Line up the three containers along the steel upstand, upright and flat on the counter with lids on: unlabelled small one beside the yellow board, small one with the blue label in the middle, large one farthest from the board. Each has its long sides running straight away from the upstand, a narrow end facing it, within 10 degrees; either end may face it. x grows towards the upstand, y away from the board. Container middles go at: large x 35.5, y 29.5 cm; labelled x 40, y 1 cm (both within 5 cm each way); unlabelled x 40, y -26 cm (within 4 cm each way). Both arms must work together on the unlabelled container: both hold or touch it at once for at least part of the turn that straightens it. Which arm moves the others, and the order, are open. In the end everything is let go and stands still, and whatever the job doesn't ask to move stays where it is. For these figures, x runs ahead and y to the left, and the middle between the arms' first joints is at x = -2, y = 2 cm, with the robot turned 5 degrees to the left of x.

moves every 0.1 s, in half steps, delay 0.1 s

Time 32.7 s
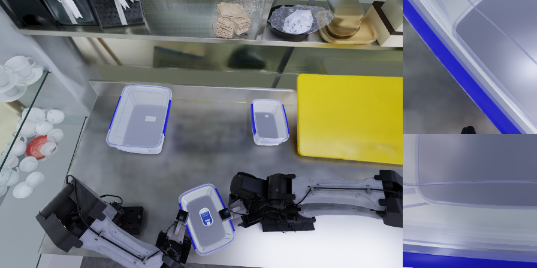C561 R534702280464591479460505592070 L490699268516584551595501468000

R430480496499508532500 L543504510509504482500
R436478494494508535500 L543500514513504477500
R446480495493506533500 L541496518516502473500
R439470495491502537500 L546492522516502470500
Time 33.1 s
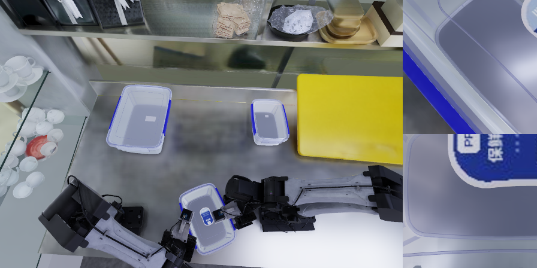C561 R529703280456588480464504593070 L493700269522582553594497466000

R441462516494504535500 L544490538513506472500
R443458533496504534500 L544486555511508476500
R446458555499506532500 L544482574507510478500
R451460567501504531500 L549478578504514478500
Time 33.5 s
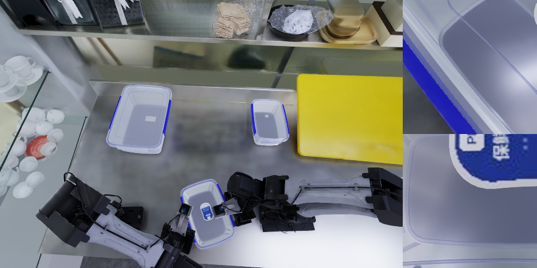C561 R529703284453586480470506595070 L492701278524580555594496465000

R451458571503502529500 L552478578504518478500
R452456575506500530500 L553480575504522481500
R453454577509498528500 L552482571503524483500
R454456579509496525500 L555482569502524484500
